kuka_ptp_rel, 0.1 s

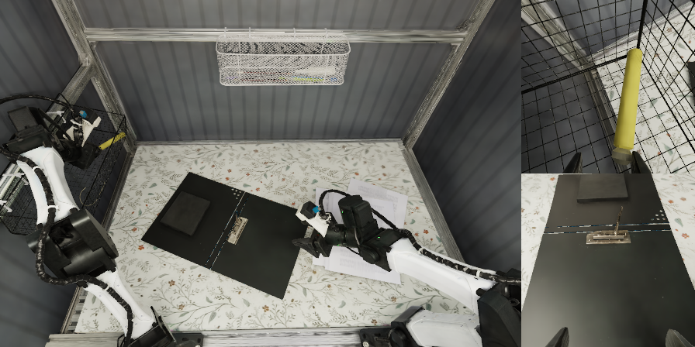R joints 30 72 35 -1 -27 -20, 259 -63 142, 37 75 -55, 89 -45 0, 68. L joints 35 113 119 -55 28 53, 462 526 281, 72 -6 -69, -36 -89 -30, 37. Camera -120 61 880, 63 -2 -78, -2 -100 0

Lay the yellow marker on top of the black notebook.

L: PTP_REL {A1 0.02, A2 -0.07, A3 -0.16, A4 0.09, A5 0.01, A6 0.02}
L: GRIP(36.0)
